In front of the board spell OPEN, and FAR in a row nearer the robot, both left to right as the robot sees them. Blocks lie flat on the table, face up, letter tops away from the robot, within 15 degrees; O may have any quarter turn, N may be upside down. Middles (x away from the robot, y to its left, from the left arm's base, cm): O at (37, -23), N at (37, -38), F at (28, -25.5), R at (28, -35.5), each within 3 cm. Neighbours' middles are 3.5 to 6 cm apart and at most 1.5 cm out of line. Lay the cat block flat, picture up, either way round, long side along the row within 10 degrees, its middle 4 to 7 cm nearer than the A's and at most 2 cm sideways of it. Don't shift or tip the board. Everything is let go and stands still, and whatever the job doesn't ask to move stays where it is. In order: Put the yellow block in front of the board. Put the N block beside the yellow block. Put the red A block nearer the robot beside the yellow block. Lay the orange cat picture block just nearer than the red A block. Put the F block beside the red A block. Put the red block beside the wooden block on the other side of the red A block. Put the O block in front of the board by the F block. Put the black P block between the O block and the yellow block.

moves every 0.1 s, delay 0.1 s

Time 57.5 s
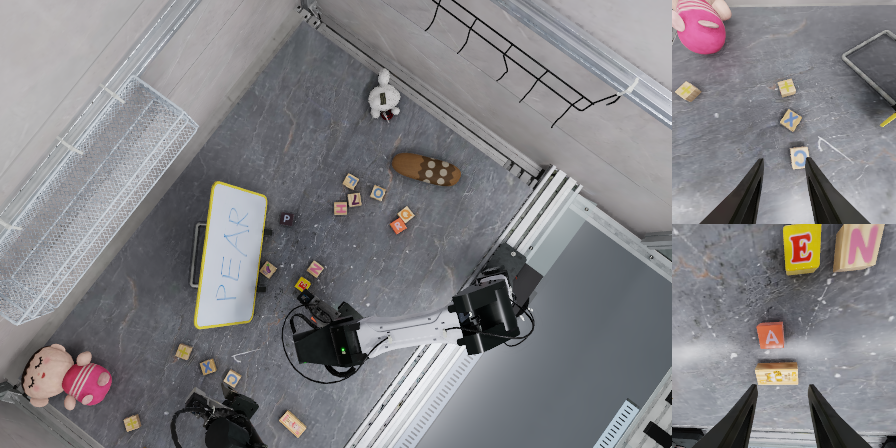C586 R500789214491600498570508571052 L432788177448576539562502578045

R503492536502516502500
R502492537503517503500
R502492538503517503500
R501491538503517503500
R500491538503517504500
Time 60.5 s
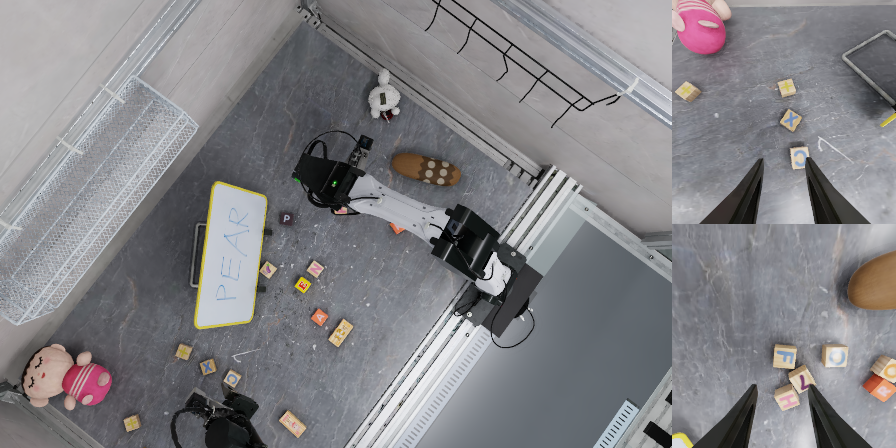C586 R506788293508597521590502456052 L432788177448576539562502578045

R503504514501506498500
R503505514501506498500
R503505512501504498500
R503506510501503498500
R502506508
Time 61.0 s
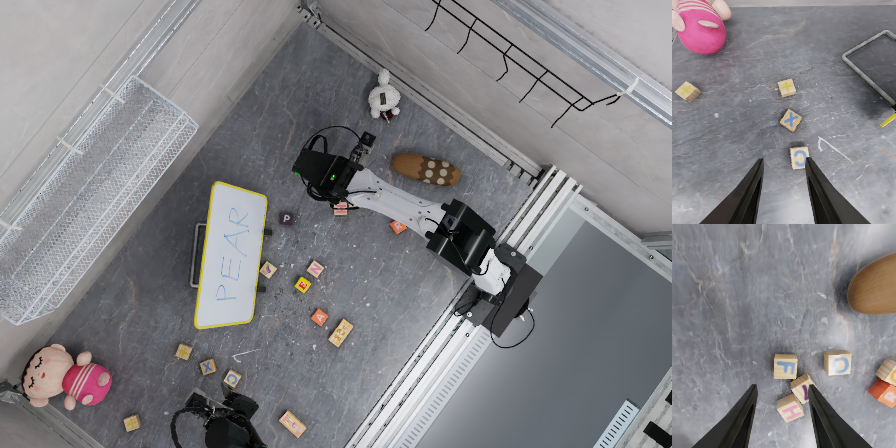C586 R507790296510597521588501452052 L432788177448576539562502578045

R502505508
R502503508
R502502508
R502503507
R502503507
R502503507
R502502506
R501501505
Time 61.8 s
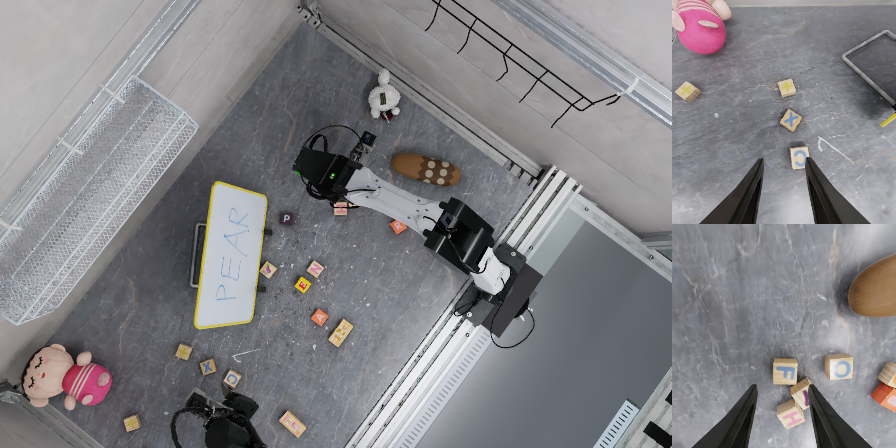C586 R507792297511597521587500451052 L432788177448576539562502578045

R499499503
R498498502
R497498501
R498498501
hold
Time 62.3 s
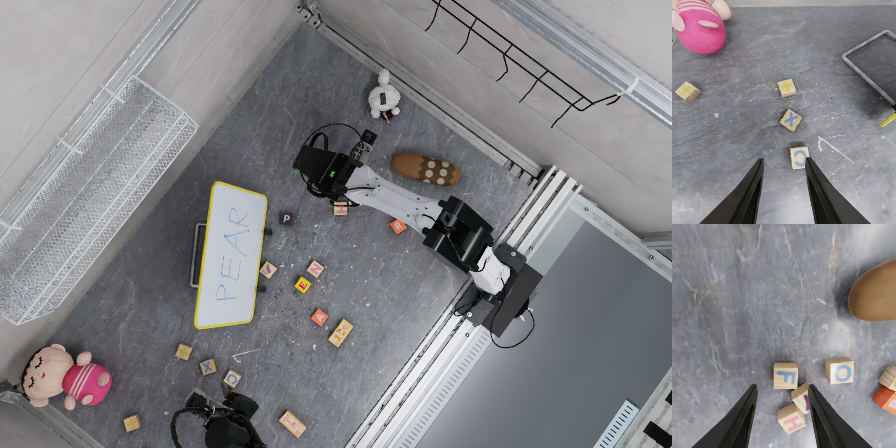C586 R507792298511597521587501450052 L432788177448576539562502578045

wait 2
R501506497
R503511495
R503519495
R504525494
R502522495
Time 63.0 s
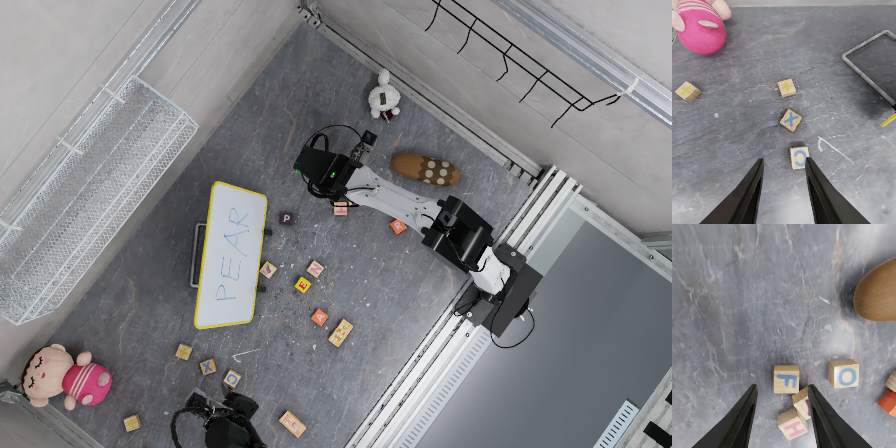C586 R508795297511597522587501450052 L432788177448576539562502578045

R501519496
R501513496
R501508496
R502506495
R503506495
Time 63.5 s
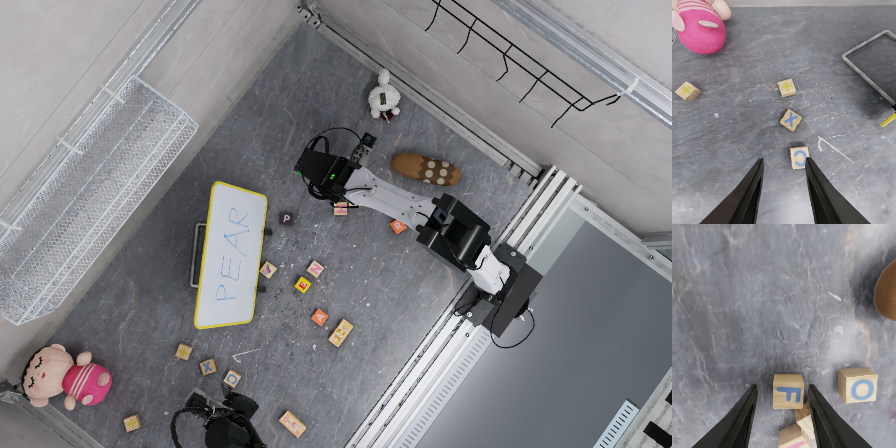C586 R507799298510597522587502450052 L432788177448576539562502578045

R504506494
R504506494
R503505495499500499460
R502502497499500500460
R500501499500500500467
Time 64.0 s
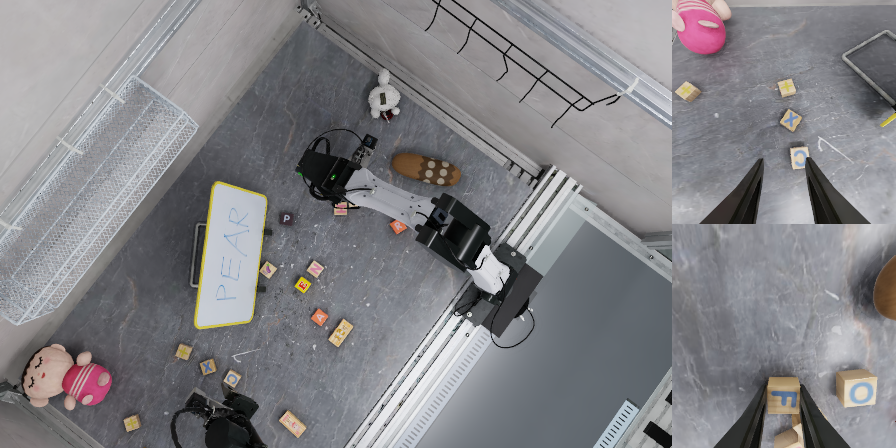C586 R508800297511597522587501450031 L432788177448576539562502578045

R500500499500500500472
R500500499500500500472
R501500499500500500472
R501495499
R501490499
R501482499
R501474499
R500474499
R498475501
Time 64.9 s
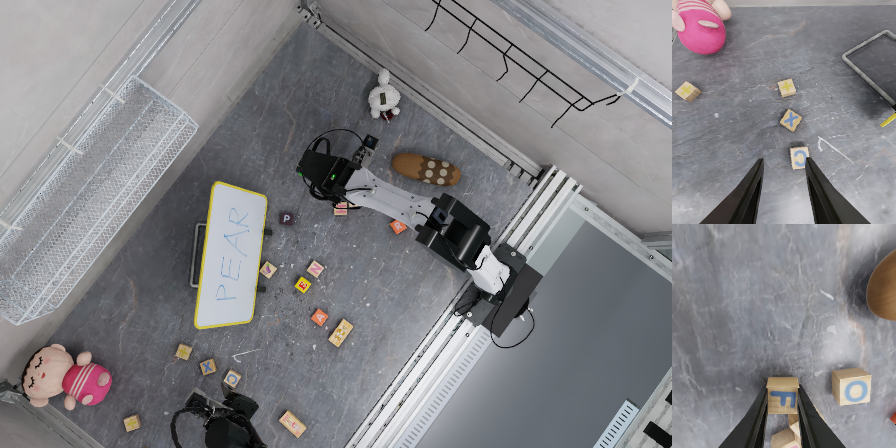C586 R509799297513597521586499450029 L432788177448576539562502578045

R497478502
R497480502
R496480502501500503490
R495480502501500503490
R495482502502500503490
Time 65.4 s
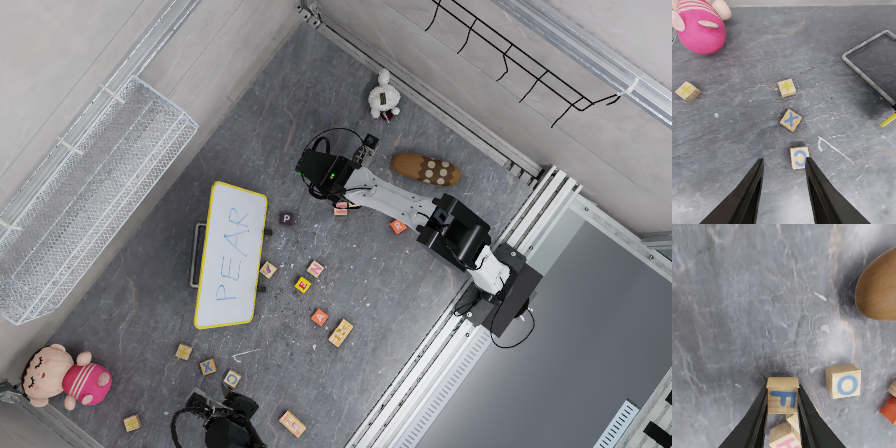C586 R509797297514597520586498450029 L432788177448576539562502578045

R497487501
R499494500
hold
R500502500
R500503500
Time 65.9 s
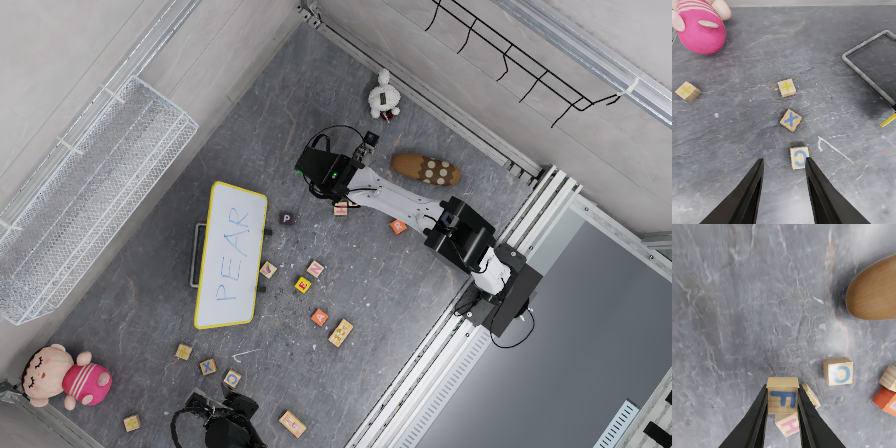C586 R508793297511597521586501450029 L432788177448576539562502578045

R500503500
R499502500
R499502500
R499502500
R499502500
R500502501
R500502501
R499502500
R500502500
R500502500
R500502501
R500502500
R500502500
R499497496499495500507
R498493492499491500500
R495491483499484500500
R494490476500477500500
R493488472500473501500
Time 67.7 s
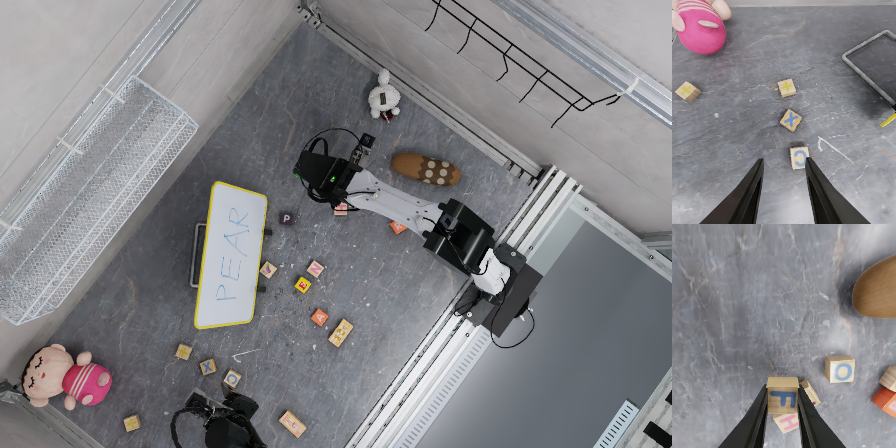C586 R507793294511597522590500457029 L432788177448576539562502578045

R492487473500471502500
R490489475500471502500
R491492475500471502500
R491494473499470502500
R490494473499470502500
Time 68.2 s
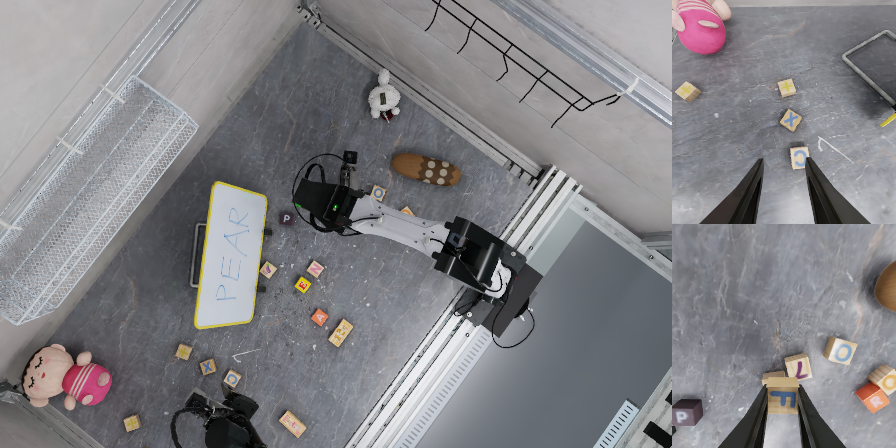C586 R505791282503597525600499493029 L432788177448576539562502578045

R489493473499470503500
R488493472499470503500
R489494471498470503500
R488494471498470503500
R488494471498470503500
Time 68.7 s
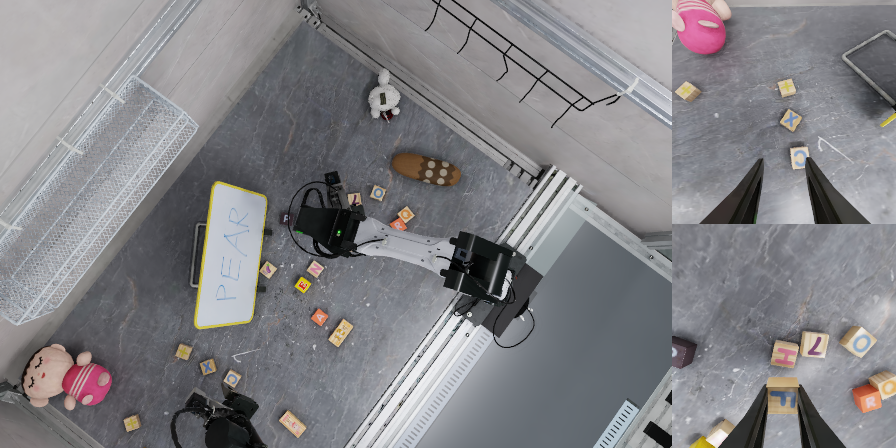C586 R502791273497597524597497525029 L432788177448576539562502578045

R489494471498469503500
R489494470498469503500
R489494470498470503500
R488494470497470503500
R489494471497470503500
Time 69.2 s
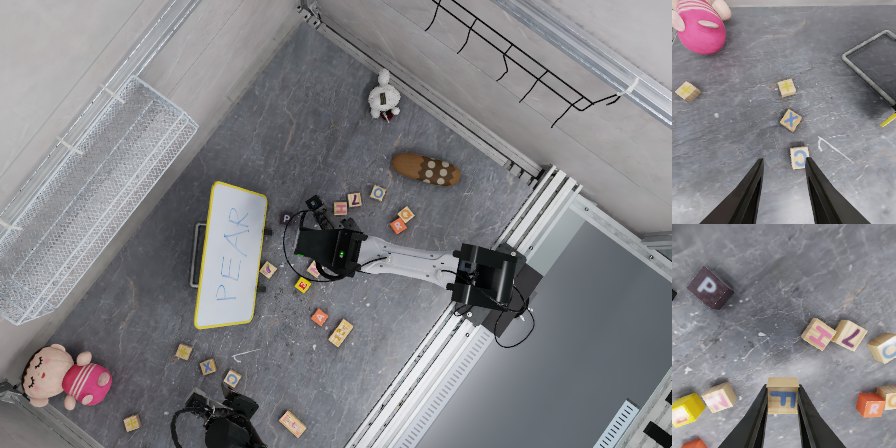C586 R499791262489597521582497557029 L432788177448576539562502578045

R489494471497471503500
R490494470497471503500
R490494469497471503500
R490494470497471503500
R491493470497471503500
